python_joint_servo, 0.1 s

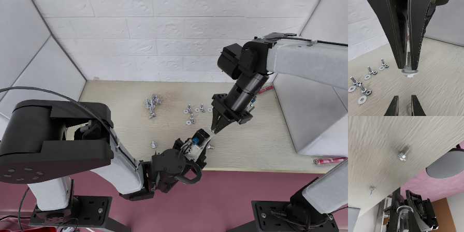R joints 31 95 74 -72 -28 84, 205 -98 124, -27 38 -88, -81 -58 -1, 12. L joints -77 110 28 71 -34 1, 187 -70 83, 74 -66 -17, -68 -73 -13, 17. Camera -85 12 569, 60 3 -80, 3 -100 -1
right.servo_j([0.532, 1.662, 1.298, -1.251, -0.484, 1.472])
right.gripper.move(0.012)
left.servo_j([-1.337, 1.929, 0.492, 1.237, -0.600, 0.016])
left.gripper.move(0.017)

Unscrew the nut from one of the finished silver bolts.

right.servo_j([0.531, 1.652, 1.293, -1.251, -0.511, 1.479])
right.gripper.move(0.000)
left.servo_j([-1.339, 1.936, 0.496, 1.227, -0.605, 0.017])
left.gripper.move(0.016)
